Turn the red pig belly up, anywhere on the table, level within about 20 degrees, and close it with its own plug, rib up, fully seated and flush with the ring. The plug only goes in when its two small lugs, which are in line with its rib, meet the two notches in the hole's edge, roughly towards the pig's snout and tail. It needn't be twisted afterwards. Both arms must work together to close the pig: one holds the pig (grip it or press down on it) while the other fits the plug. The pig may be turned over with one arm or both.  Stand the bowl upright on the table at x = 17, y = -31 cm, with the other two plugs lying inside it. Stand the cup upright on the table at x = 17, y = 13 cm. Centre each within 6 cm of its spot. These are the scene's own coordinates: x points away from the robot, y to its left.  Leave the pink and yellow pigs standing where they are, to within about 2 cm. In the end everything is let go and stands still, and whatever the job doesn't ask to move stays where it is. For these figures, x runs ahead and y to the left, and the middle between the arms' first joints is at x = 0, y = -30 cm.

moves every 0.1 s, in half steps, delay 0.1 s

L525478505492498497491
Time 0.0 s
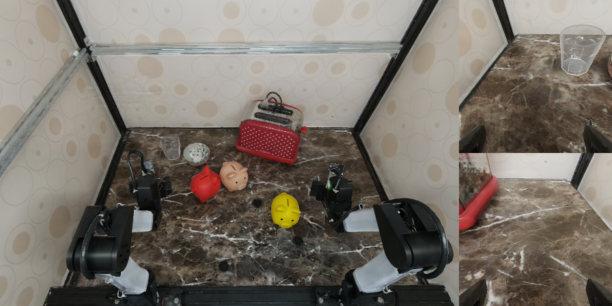C550 R597700385524546585597490478092 L427695386470540587595514526092

L553454512483496493491
L572438516475492490485
L573440511470488487490
L561492493454482490486
L554536479437480493491
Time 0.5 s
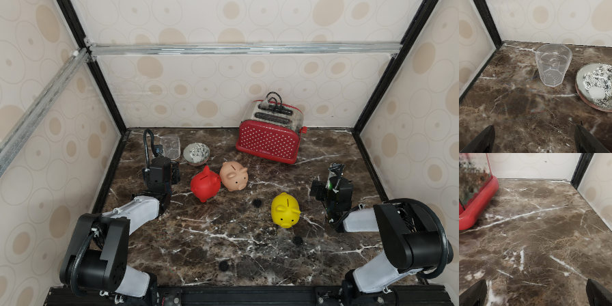C550 R597700385524546585597490478092 L442681392474549584597510524071

L555540477436480495487
L555528477440482495491
L557514474446482494489
L560506476450482492493
L563510475450482492492
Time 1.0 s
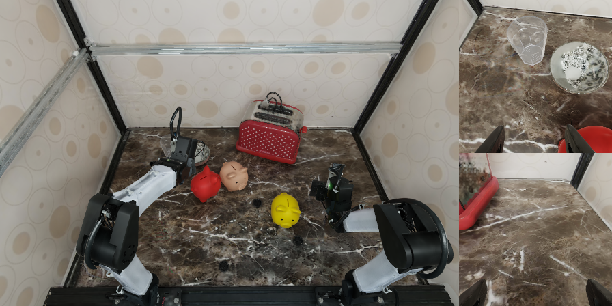C550 R597700385524546585597490478092 L458681394475573564596511525053

L564516474449484494500
L565522472449484494500
L564524471450486495500
L542524468461488497500
L532518468464488499500
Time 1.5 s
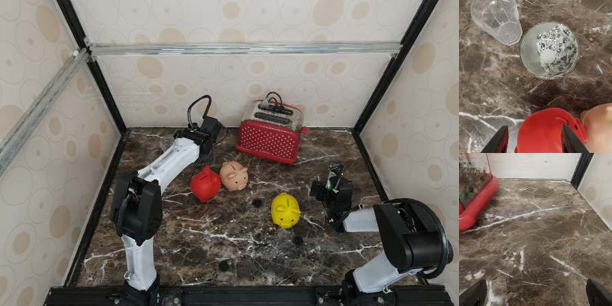C550 R597700385524546585597490478092 L473681396478587544595510528049

L525510471467488499500
L530502482472490498500
L528506478475492497500
L512512472479494502500
L503520475483494503495
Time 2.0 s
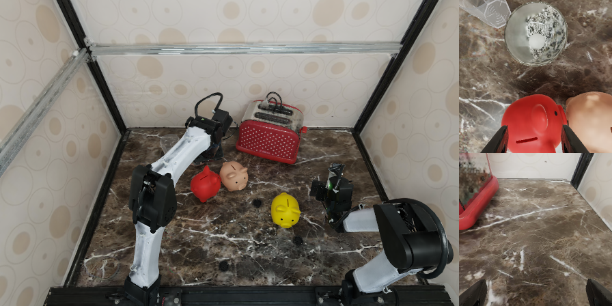C550 R597700385524546585597490478092 L479680395480592533595510530049

L496526481485496504495
L498530489488496504500
L498534492489496505500
L497534493491496503500
L497532493492496504500
